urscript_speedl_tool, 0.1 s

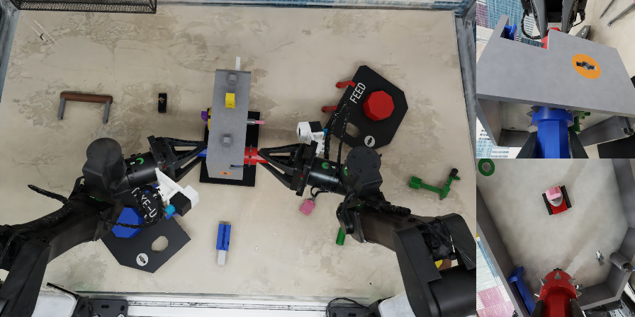R 61 844 270, -95 8 32, -3 95 -32, 22. L -70 844 283, 91 15 38, -3 95 -32, 22. Camera 1002, 1 95 30, 100 -1 0

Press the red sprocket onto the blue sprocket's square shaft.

speedl(in_tool([-0.006, 0.002, 0.020, 0.00, 0.00, 0.00]), a=5) # right
rq_move(255) # right
speedl(in_tool([0.000, 0.000, 0.000, 0.00, 0.00, 0.00]), a=5) # left
rq_move(255) # left
